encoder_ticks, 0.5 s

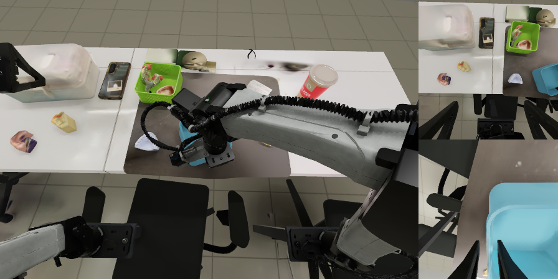R joints 53 116 88 -62 0 -57, 224 -7 52, 0 -1 -100, 93 36 -1, 26. L joints 14 77 97 -84 7 10, 271 357 300, 45 -1 -89, 3 -100 2, 94. Camera 59 8 546, 40 0 -92, 2 -100 1
2655,3364,3045,1338,2051,1395,26,2205,2920,3151,1089,2124,2167,94

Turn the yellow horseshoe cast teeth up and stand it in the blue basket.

2617,3305,3118,1220,2027,1634,43,2205,2920,3151,1089,2124,2167,94
